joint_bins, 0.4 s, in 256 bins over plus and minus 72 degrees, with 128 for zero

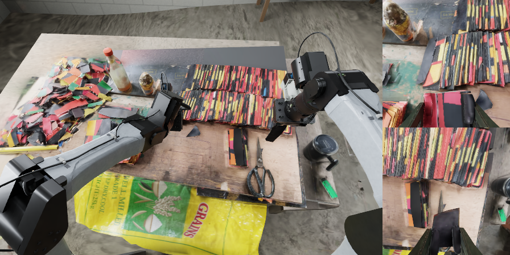R joints 8 113 110 -70 2 7, 439 -257 184, 29 0 -96, 1 -100 0, 34. L joints -30 113 82 -17 -20 -23, 476 99 119, 71 -2 -71, 0 -100 2, 57. Camera 100 0 700, 49 3 -87, 6 -100 0

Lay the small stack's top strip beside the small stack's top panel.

128 128 128 128 128 128 83 120 114 101 139 123 122 146
